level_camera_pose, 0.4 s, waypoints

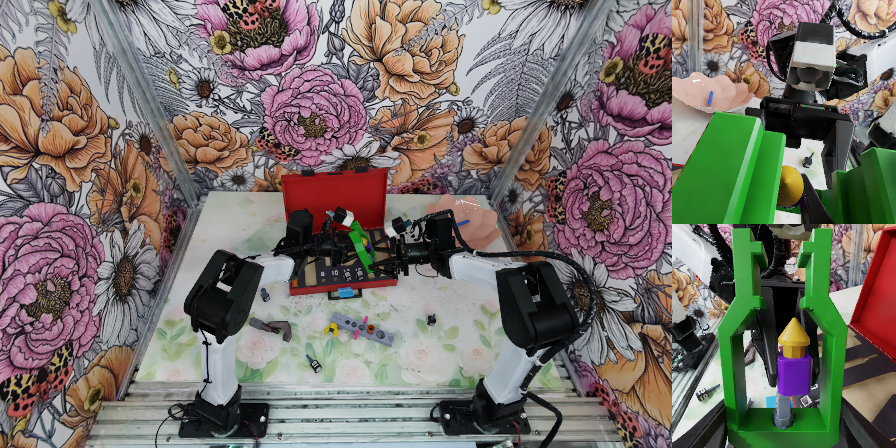R 107 708 490, -98 19 4, 8 23 97, 76. L 80 686 503, 100 8 1, 4 -31 -95, 21. Camera 881, 1 76 65, 100 -1 0
R527677373402519504508523597076 L520672376600508501504469405021

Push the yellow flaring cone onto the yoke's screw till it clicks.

R527677373402519504508523597034 L519671375599512503507468406000
